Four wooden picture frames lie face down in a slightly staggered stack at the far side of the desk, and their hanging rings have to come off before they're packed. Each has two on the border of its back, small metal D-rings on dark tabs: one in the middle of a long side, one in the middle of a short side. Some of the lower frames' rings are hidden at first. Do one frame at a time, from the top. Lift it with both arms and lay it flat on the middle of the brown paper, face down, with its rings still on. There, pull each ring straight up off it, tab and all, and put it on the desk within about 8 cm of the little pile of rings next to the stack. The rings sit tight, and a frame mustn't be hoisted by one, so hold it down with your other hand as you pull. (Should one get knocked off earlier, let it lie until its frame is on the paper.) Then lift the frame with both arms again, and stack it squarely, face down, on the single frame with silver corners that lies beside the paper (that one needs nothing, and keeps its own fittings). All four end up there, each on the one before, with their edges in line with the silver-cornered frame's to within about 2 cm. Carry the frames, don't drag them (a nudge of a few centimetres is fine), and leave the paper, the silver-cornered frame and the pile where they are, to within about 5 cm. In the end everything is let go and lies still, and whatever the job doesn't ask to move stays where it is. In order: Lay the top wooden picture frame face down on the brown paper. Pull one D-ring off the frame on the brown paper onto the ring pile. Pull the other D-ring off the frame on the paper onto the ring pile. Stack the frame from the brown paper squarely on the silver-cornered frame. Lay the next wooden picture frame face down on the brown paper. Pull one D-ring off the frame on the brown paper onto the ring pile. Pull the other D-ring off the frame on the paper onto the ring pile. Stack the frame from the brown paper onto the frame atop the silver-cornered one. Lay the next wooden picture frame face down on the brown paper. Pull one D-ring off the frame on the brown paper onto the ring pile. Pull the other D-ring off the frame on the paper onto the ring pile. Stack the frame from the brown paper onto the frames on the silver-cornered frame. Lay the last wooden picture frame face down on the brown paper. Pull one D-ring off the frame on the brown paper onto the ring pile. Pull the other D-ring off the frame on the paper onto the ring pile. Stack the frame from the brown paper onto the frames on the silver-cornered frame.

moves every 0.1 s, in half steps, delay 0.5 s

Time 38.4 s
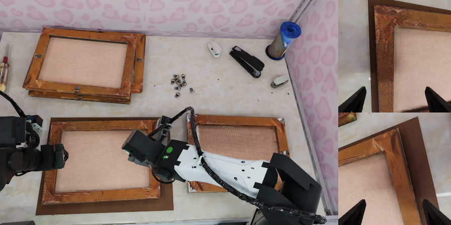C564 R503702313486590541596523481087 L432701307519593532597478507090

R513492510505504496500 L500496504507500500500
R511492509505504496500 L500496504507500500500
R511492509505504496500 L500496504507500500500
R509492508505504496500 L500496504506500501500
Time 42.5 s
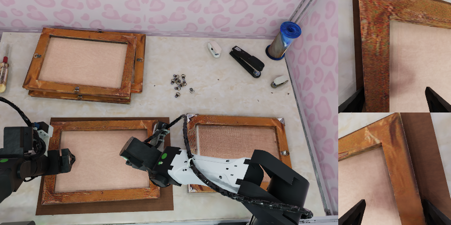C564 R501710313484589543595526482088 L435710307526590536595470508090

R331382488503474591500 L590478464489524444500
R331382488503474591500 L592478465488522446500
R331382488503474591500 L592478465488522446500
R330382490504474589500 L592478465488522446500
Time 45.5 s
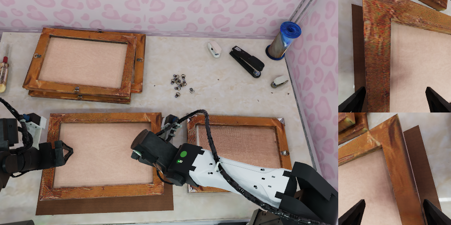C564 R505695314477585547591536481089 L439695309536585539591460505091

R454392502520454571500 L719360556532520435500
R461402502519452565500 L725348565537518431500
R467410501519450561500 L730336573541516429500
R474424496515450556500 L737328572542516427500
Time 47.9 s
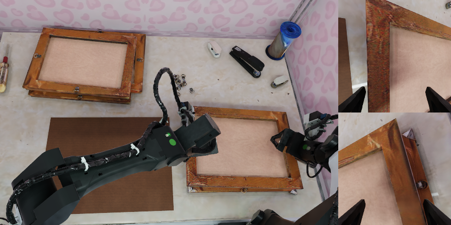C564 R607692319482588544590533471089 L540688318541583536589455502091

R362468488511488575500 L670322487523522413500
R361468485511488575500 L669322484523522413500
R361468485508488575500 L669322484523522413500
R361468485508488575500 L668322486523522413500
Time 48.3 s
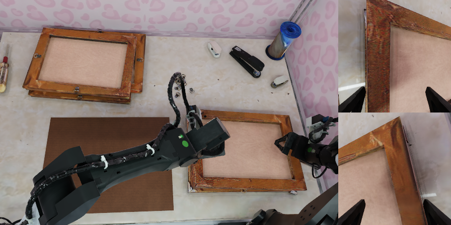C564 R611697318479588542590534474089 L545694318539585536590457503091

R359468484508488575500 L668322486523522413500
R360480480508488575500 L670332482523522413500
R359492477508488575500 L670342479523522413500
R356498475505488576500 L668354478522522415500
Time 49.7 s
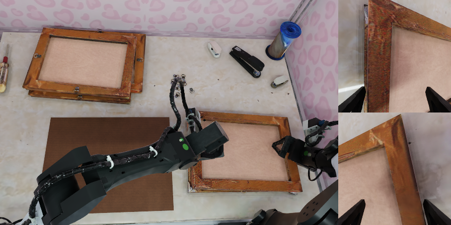C564 R611703318479587544591534476089 L545699318539584537590457504091

R349494464496492580500 L663368471515524422500
R349494464496492580500 L663368471515524422500
R349494464496492580500 L663368471515524422500
R349494464496492580500 L662368473515524422500
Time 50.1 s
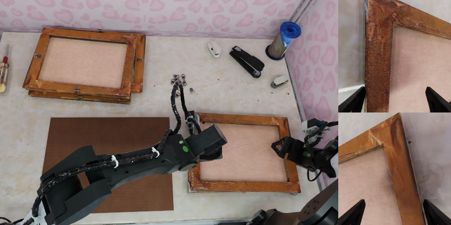C564 R611703318478587544591535476089 L545702318538585537590457504091

R349494464494492579500 L663368471515524422500
R378494470495492562500 L630394479510520438500
R409494477495494546500 L598418485508514453500
R438494483496496530500 L568444492505510468500
R469494490495498516500 L537468497503504483500
R489486495499498509500 L513472498501502491500
R512478500501500503500 L489476498501500498500
R509456501 L491452499
R502440501 L494428499
R492434498 L497412501
R483436494501496505500 L499404506
R451440507505494503500 L464416525505502496500
R423446523508492502500 L431432540505504499500
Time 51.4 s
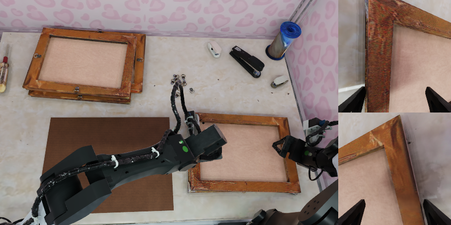C564 R612701318478587544590535475089 L544702318538585536590457504091

R384458544511490502500 L387452562507504504495
R364474558512494503500 L362470580509504505495
R358490563512498503500 L357478581510506506495
R365494572514504504500 L364478581511510505500
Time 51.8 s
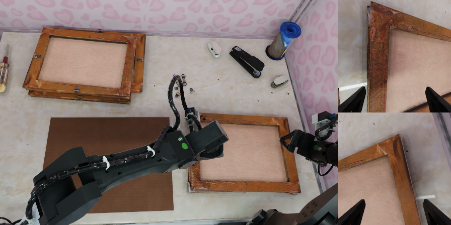C564 R614693320480587544591534475089 L544694317539585536590457504091

R375490581518506502500 L374474580513514501500
R377486586521508501500 L377472579516516500500
R377488589522508499500 L374474580515516502495
R377490594522510499500 L374474580515516502495
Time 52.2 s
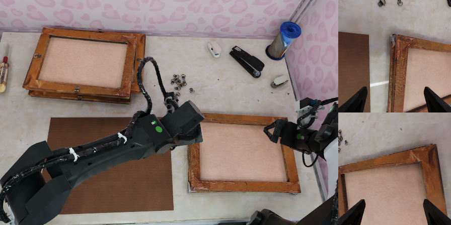C564 R596687327477586546594532486089 L525689327536585538591459506086

R377480601523510500500 L375474581515518502494
R377464610528508501500 L375476578515518502500
R373458612529506502500 L376476576517518503500
R370462606529504502500 L378476578517518503500
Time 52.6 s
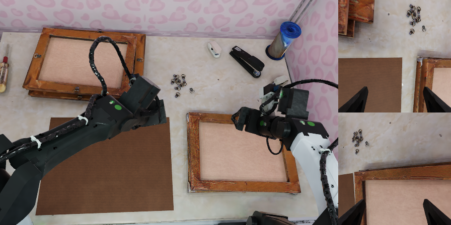C564 R572687337476585548595531493089 L500689341532585541592462506083

R367466602528504501500 L377476582517520503495
R367468599528502501500 L379476590516520505495
R365466598527502502500 L377486589513520506495
R366466596527500502500 L377494582509518505500
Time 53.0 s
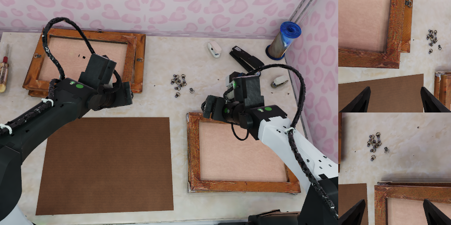C564 R551689348477583550596528496089 L476688354530584545593464504076

R365468594525500501495 L378496578509518505500
R365470591523498500495 L375494578509518505500
R365478586522498499500 L375498578509518505495
R368488578518496497500 L376504576507518504495
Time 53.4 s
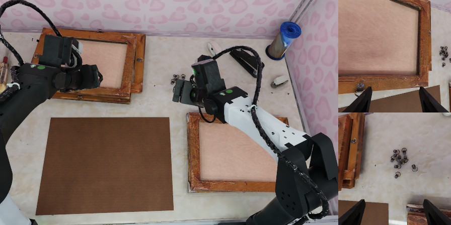C564 R528688362478580557597525501089 L452685368529581550594466501071

R387504567514498497500 L391518567505516503500
R401516554512498496500 L405528556503516502500
R432522538508498495500 L435532538503516499500
R450518528508498495500 L457528528503514499500
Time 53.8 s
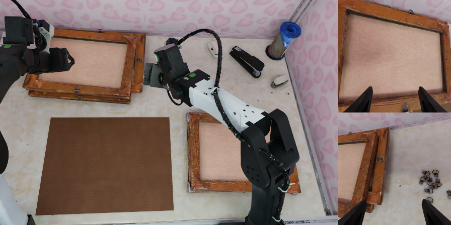C564 R505686377477573564597524507084 L429684382527580554595470498068

R474506515505498496500 L483516513502512497500
R486492508 L499502509502510497500
R492486502 L506496506502510497500
R491484504 L506496506504508498500
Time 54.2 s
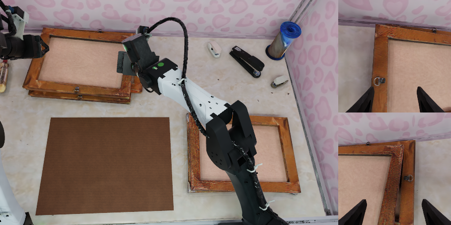C564 R485688389476568569597523511084 L408687394525579556596473495065

R491486504 L506500506502506497500
R491484504 L504502505502506497500
R489486503 L504502505502506497500
R489486503 L504502505502506497500
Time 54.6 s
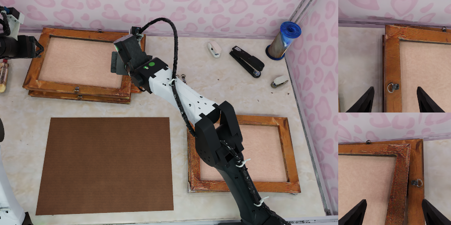C564 R482692391478569569597521511084 L404690396526579555596474492065

R489486503506498501500 L504502505502506497500
R489486503506498501500 L504502505502506497500
R489486503506498501500 L504502505
R489486503505498503500 L501502505
R489486503505498503500 L501502505
R489486503505498503500 L501502505
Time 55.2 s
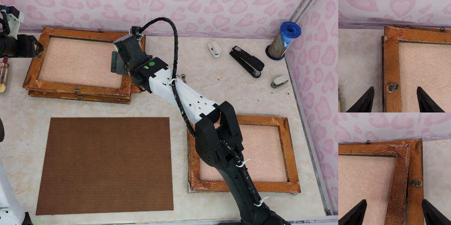C564 R482692391478569569597520511084 L404689396527579555596474491065

R489486503 L501500505
R489486503 L501500505
R491486504
R492486505
R494486506
R494486506
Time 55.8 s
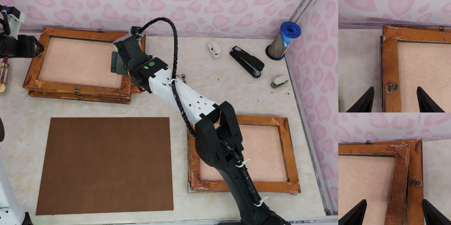C564 R482692391478569569597520510084 L404690396528579555596474490065

R492486505
R494486506
R494486506
R494486506
R494486506
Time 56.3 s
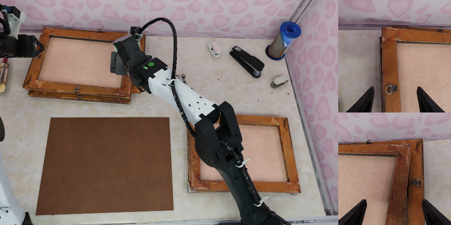C564 R482692391478569569597520511084 L405690396528578556596473489065

R494486506
R494486506
R494488506
R495490504
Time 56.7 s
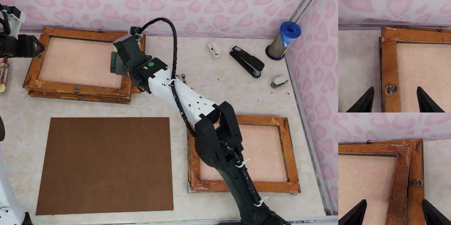C564 R482692391478569569597520511084 L405690397529578555595473488065

R496492502
R497494501
R497494501
R497494501
R496504502 L497510501500498500500
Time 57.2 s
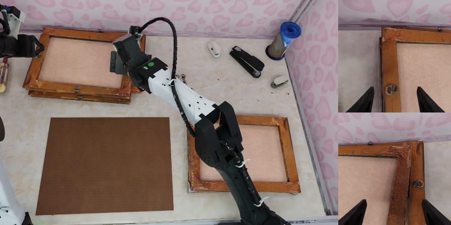C564 R481691391477568570597521511084 L405690397529578555595473488065

R493512503501498503500 L495520501499496502500
R495522501 L493530500
R497536498498496499500 L490540496496496502500
R500552493493496496500 L490548494492496502500
R502560489491496495500 L488548493493494503500
R503564488490496494500 L486548492493494503500
R503568488490496494500 L486544492495496504500
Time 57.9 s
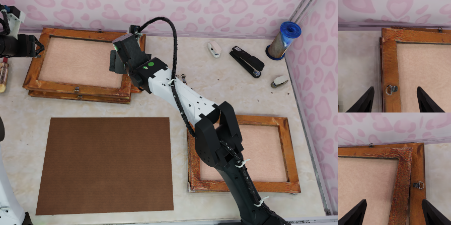C564 R481690392477566571597522512084 L404690397529578556596473488065

R503568488490496494500 L485540493495496504500
R504570486490496494500 L487542494494496506500
R504568486490496494500 L488546493494496506500
R504568486490496494500 L489550491494496506500
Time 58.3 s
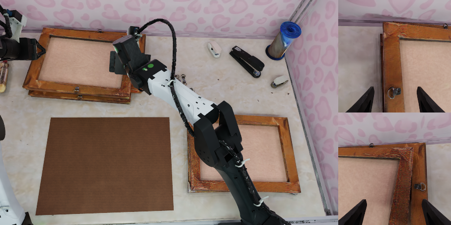C564 R480692392476566571597521512084 L404694396529579554595472489065

R488558481490494496500 L506544487493498503500
R478560475488490497500 L520544482490500501500
R466562467485488498500 L536548475485502498500
R456564464483486497500 L543552468480502497500
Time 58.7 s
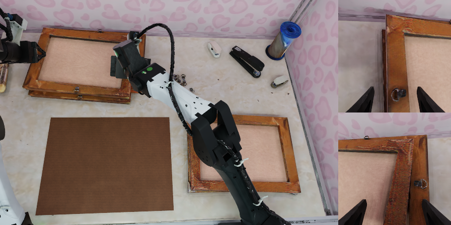C564 R481698391478568570597519513084 L403698396529579553595472490065

R452566459480484497500 L555554463479504496500
R454566456479484496500 L567558459475506494500
R443544451482478510500 L583548457473510483500
R424522444484472526500 L593538456473512472500
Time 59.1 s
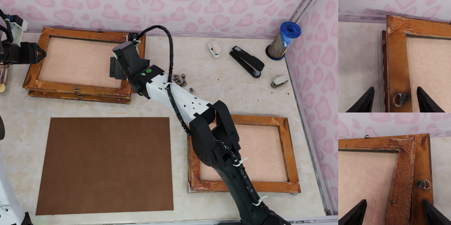C564 R479699392476566571597520514084 L403699397530577556595471489065

R403500436488466539500 L594526454472514462500
R383478431489460552500 L610518455472518450500
R363456425489454564500 L629506454472522438500
R343434420490446574500 L648496454473528429500
